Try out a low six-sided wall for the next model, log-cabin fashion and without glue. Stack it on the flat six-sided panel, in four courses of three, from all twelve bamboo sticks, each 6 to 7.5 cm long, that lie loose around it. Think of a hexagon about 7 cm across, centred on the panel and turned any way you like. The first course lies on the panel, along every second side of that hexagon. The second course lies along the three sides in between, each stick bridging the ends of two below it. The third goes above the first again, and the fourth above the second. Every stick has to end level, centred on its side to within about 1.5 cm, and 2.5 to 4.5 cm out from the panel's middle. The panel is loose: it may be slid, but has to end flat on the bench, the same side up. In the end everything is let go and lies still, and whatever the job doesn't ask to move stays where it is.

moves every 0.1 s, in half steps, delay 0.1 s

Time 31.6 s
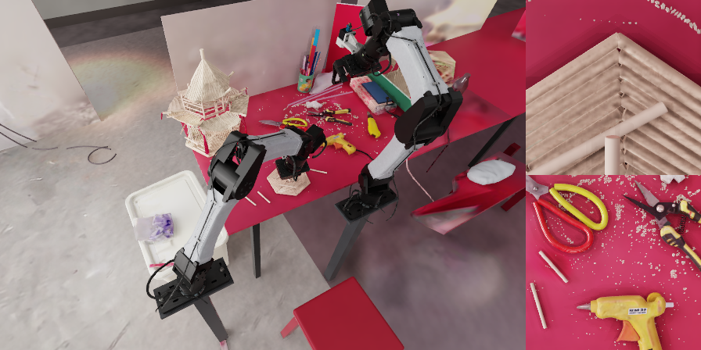C552 R564633453477587544589501546095 L522701410489594533595500531004

L533472503506500503497
L523478502507500504497
L520486502507500504497
L524488506509500502497
L522492506507500501497
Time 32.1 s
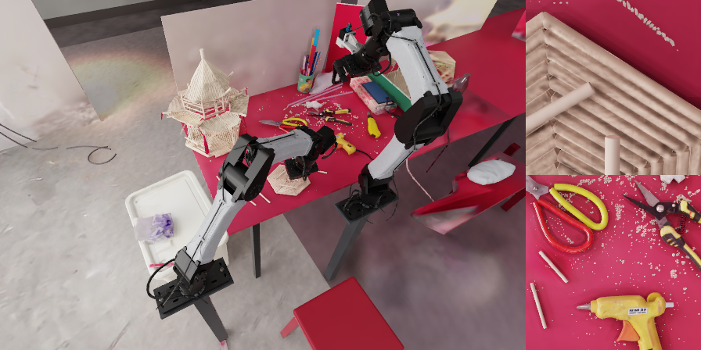C552 R564633453477587544589501546095 L527703410489594532596502529004

L514490505508498500497
L509486508508498500497
L509482508510498498497
L507486507508498500497
L506492505508498500497
L506494505508498500497
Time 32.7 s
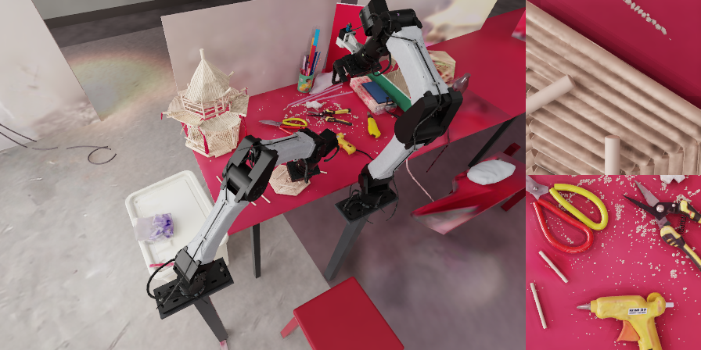C552 R564633453477587544589501546095 L528705410488594532596502529004

L506496505508498500497
L504494504507500501497
L506494503506500500497
L506494503
L506494503
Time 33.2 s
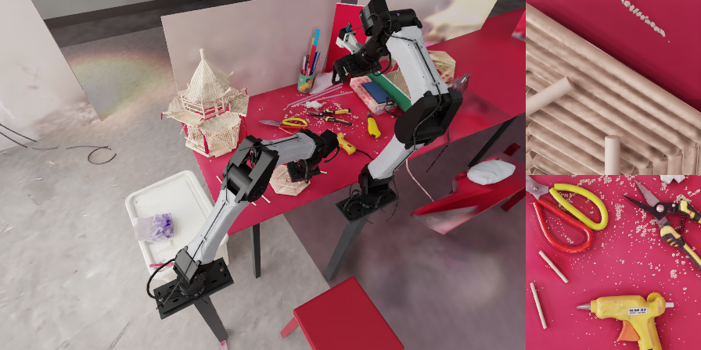C552 R564633453477587544589501546095 L528705410487594533596503529004

L506494503
L506494503
L504494501
L504494501
L503494500
L503494500
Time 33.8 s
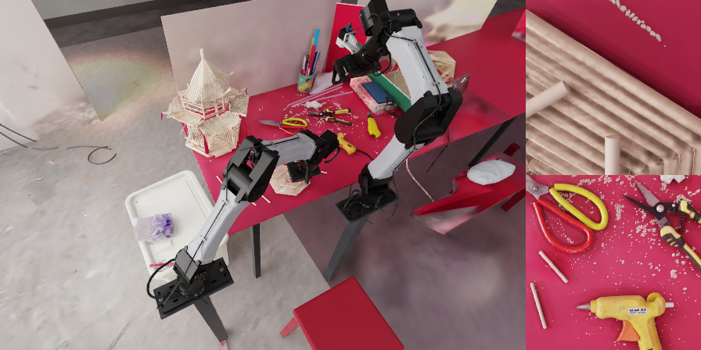C552 R564633453477587544589501546095 L529705410487593534596502529004

L501494499
L500494500
L500494500
L499494501
L499494501
L499494501
L499494501
L500494503
L500494503
L500494503
L503494503
L503494503
L502494504
L502494504
L503494503
L501494501
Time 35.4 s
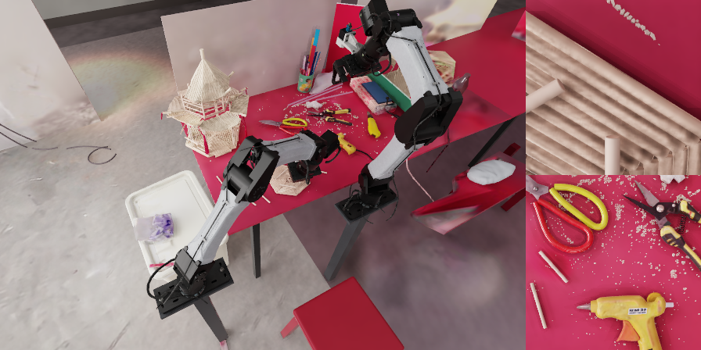C552 R564633453477587544589501546095 L529705410488593535596502529004

hold
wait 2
L500498500501500499515
L500498500501500499515
L500500500500500500511
hold
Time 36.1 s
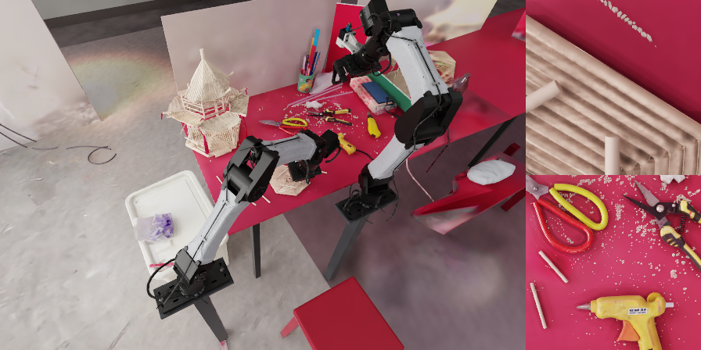C552 R564633453477587544589501546095 L529705410488593535596501529017

L499482499500500500500
L500464500503500497500
L500436503504498496500
L502408504505496494500
L485410505505488494500
L466428502504480496500
